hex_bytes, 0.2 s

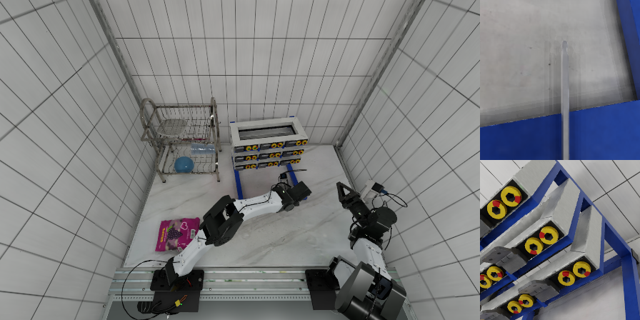R 407 654 408, -31 -2 95, 70 67 24, 35. L 219 811 445, 21 79 58, 97 -24 -3, 24. Camera 887, 0 77 64, 100 0 0

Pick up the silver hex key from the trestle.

8008008008008008009F381F80690E7F788D811BCC
